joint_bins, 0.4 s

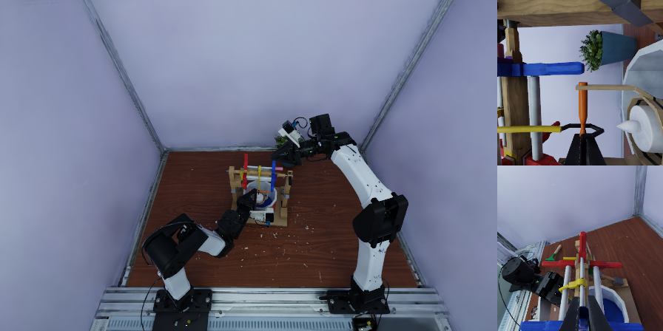R joints 16 116 119 -53 -67 -27, 400 -24 332, -2 95 -31, 94 -8 -32, 10. L joints -43 101 27 75 -16 92, 348 49 178, 90 -44 4, 4 0 -100, 7. Camera -104 50 895, 64 3 -77, 1 -100 -3

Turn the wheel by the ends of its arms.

128 128 128 128 128 128 0 127 139 125 143 127 128 0
